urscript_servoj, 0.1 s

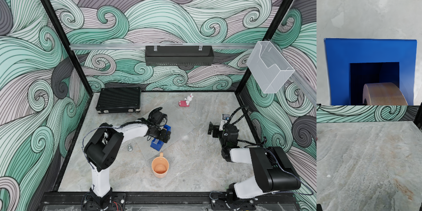R joints 3 88 21 44 9 1, 377 -316 98, 92 -13 -37, -12 -99 5, 96. L joints -37 110 70 -24 6 -10, 338 26 42, 28 -34 -90, -50 -85 17, 96. Camera -128 36 876, 64 1 -76, 0 -100 -1
servoj([0.0535, 1.5331, 0.3594, 0.7595, 0.1651, 0.0139]) # right
rq_move(2) # right
servoj([-0.6451, 1.9258, 1.2133, -0.4271, 0.1093, -0.1748]) # left
rq_move(0) # left

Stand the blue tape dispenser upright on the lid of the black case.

rq_move(106) # left
